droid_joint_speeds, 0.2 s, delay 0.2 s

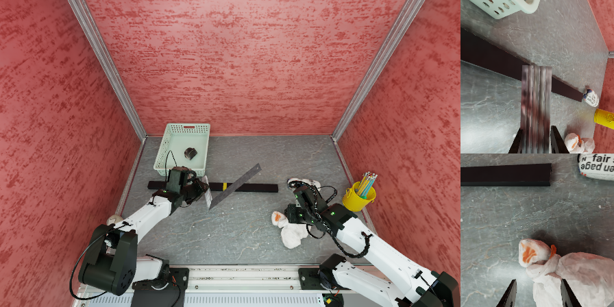R joints 31 56 40 -45 4 29, 211 -190 129, 46 19 -87, 7 -98 -18, 43. L joints -14 77 39 -9 20 -49, 323 160 117, 53 -50 -69, 23 -69 68, 26. Camera -118 47 899, 63 0 -78, 0 -100 0

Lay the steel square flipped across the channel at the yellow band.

[0.19, 0.42, -0.30, 1.45, -0.26, 0.77, 0.43, 0.18, 0.93, -0.08, 1.71, 0.69, -1.00, 1.00]
